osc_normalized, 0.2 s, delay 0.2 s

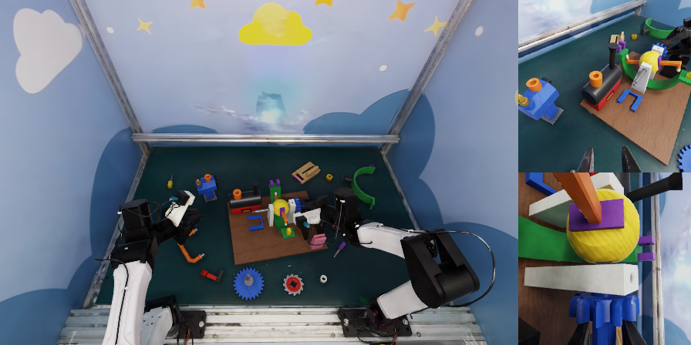R 357 -116 105, 61 64 -46, 54 9 84, 26. L 257 234 209, 67 -61 -42, -67 -74 0, 23. Camera -132 60 879, 64 -2 -77, -1 -100 2

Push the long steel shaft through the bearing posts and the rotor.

[-0.003, -0.001, -0.001, -0.002, -0.001, -0.005, 0.46, 0.000, 0.000, 0.000, 0.000, 0.000, 0.000, 0.51]
